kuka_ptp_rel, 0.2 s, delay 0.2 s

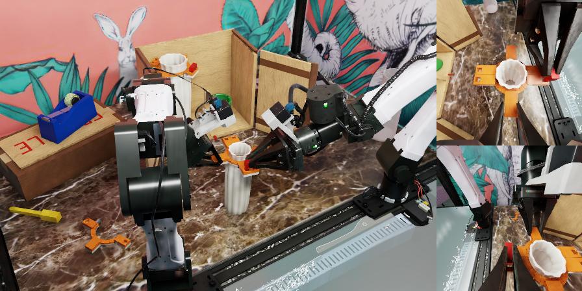R joints 69 65 24 28 -12 -3, 106 48 186, 18 96 -22, 98 -18 1, 10. L joints -23 73 59 -63 41 71, 175 103 170, -12 -68 -73, -99 17 1, 20. Camera -474 480 797, 67 -40 -62, -51 -86 0

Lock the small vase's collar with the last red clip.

R: PTP_REL {A1 -0.43, A2 -0.61, A3 0.77, A4 -1.42, A5 -0.95, A6 -0.34}
R: GRIP(0.0)
L: GRIP(7.4)
